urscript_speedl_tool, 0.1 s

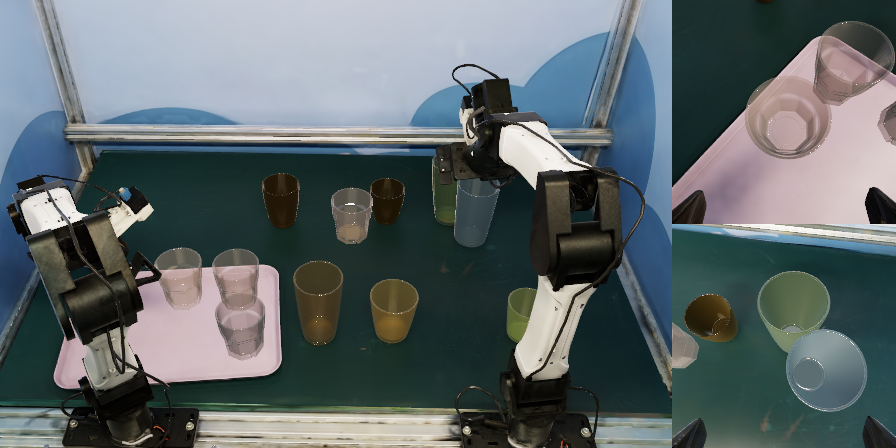R 243 753 1039, -8 76 65, 99 -2 14, 97. L -338 819 868, 49 73 48, 70 0 -71, 97. Camera 963, 0 65 76, 100 0 0

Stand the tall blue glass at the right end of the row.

speedl(in_tool([-0.006, 0.105, 0.081, -0.11, 0.01, 0.11]), a=5) # right
rq_move(0) # right
speedl(in_tool([0.000, 0.000, 0.000, 0.00, 0.00, 0.00]), a=5) # left
rq_move(0) # left
